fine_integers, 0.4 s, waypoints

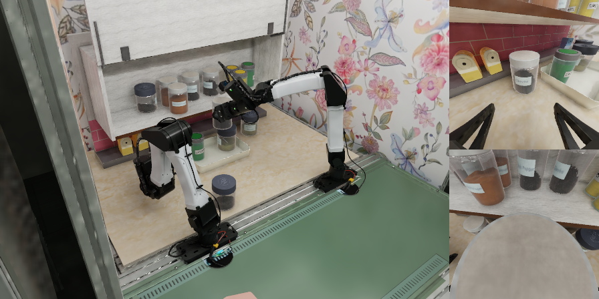R 387 -7 223, 83 10 -54, 12 -99 1, 80. L 401 282 74, 79 -58 -17, -59 -80 0, 91. Camera -668 694 866, 69 -47 -54, -56 -83 0
38715,-725,22299,-27094,-1737,-14763,7972,40128,28185,7443,20336,-6715,17076,9124

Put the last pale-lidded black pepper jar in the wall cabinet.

40933,-1014,27799,-24326,-6648,-13977,6010,40116,28182,7527,20399,-6617,17109,9200
